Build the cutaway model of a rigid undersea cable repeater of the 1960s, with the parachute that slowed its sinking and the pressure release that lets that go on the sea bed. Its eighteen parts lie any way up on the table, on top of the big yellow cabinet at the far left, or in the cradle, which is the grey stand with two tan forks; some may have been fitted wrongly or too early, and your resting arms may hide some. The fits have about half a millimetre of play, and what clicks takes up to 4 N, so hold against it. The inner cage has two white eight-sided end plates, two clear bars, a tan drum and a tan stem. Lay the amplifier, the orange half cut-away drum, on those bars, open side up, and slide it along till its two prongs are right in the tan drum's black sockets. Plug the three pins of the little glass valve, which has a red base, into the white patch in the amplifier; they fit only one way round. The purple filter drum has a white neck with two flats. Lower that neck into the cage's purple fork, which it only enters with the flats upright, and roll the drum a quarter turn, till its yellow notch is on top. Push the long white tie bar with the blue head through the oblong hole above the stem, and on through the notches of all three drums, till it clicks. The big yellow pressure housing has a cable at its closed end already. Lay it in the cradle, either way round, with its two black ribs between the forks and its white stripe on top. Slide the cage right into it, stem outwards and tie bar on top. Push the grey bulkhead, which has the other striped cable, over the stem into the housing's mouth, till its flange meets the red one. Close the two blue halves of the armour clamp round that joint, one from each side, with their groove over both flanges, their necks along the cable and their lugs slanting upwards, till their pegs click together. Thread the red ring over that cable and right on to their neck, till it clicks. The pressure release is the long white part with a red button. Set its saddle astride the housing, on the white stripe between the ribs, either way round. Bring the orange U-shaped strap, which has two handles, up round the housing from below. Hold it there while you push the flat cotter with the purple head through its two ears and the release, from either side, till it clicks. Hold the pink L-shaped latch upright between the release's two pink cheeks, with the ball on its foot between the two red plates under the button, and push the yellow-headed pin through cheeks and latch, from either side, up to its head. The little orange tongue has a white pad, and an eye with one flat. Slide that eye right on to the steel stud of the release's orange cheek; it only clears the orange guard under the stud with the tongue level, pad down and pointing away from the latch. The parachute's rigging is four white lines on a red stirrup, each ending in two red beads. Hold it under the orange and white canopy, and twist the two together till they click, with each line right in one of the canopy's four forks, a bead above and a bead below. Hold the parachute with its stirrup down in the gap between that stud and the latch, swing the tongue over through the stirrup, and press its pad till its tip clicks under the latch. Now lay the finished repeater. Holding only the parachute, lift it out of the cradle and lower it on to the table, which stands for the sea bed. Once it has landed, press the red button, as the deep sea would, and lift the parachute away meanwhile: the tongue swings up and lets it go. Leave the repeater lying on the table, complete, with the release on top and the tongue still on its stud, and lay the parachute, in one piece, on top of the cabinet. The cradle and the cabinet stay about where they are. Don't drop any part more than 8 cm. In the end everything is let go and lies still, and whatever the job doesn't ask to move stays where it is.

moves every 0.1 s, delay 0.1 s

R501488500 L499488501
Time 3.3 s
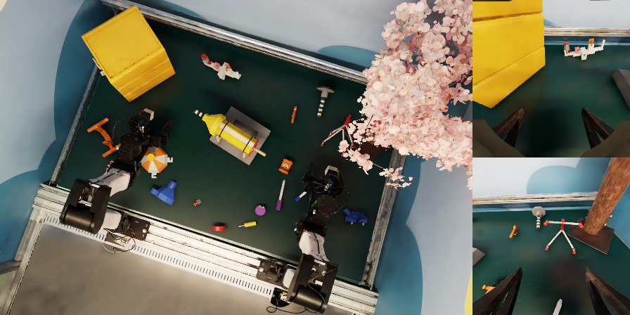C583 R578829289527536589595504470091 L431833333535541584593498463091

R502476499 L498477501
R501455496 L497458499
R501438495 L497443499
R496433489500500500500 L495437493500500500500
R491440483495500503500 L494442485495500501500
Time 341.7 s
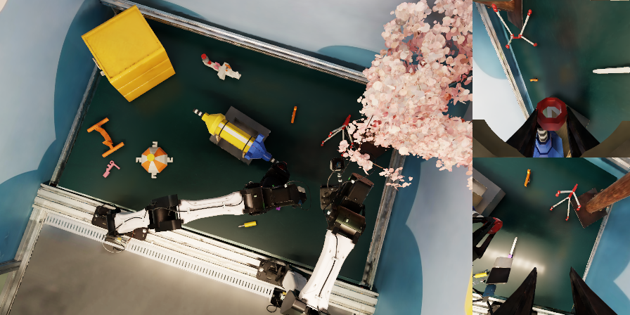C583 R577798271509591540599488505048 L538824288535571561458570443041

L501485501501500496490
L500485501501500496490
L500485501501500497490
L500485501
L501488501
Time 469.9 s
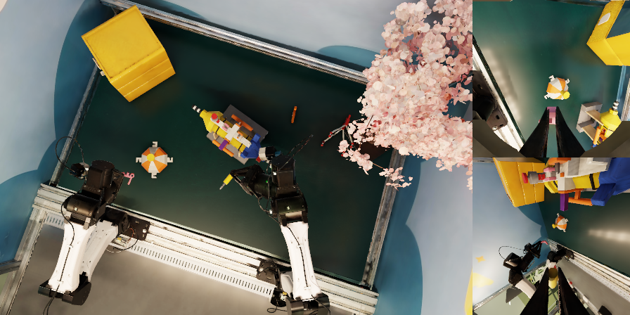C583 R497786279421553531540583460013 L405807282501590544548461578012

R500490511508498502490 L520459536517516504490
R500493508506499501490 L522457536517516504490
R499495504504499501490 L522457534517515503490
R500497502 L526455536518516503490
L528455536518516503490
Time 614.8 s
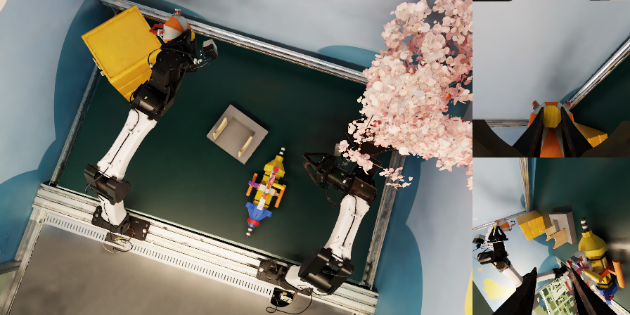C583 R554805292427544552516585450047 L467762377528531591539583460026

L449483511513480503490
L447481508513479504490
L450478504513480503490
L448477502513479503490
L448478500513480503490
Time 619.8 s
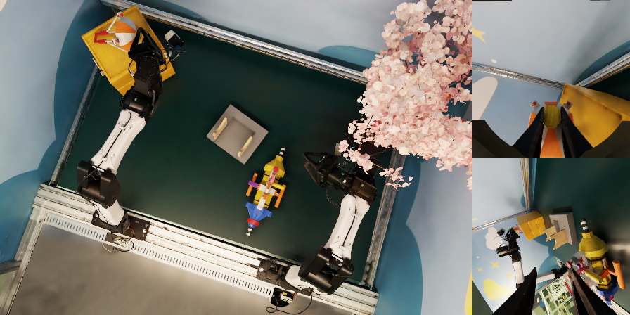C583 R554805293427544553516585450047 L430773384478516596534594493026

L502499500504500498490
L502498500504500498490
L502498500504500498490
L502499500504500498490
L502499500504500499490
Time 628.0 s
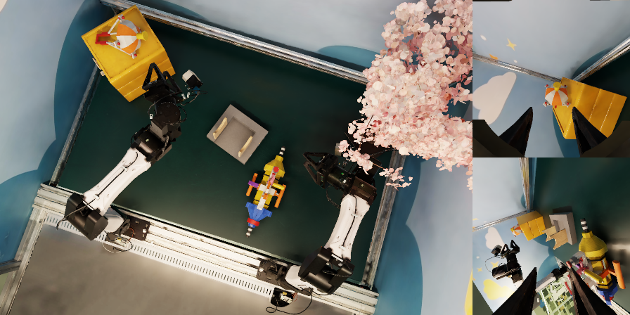C583 R554805293427544553516585450047 L445763352478512597536593497061

hold
hold
hold
hold
hold
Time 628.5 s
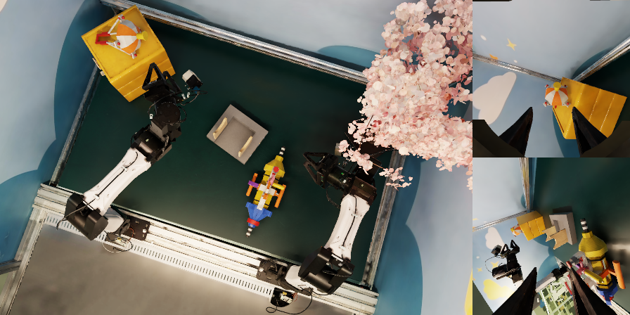C583 R554805293427544553516585450048 L445763352478512597536593497061

hold
hold
hold
hold
hold
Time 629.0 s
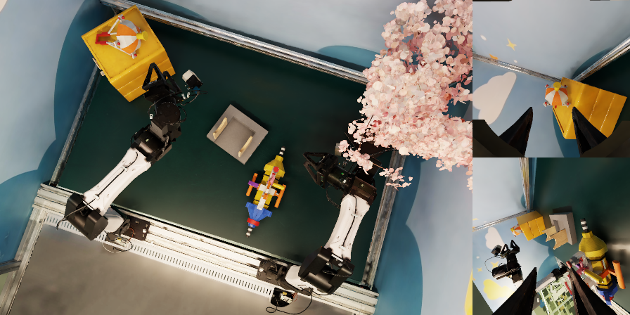C583 R554805293427544553516585450048 L445763352478512597536593497061

done
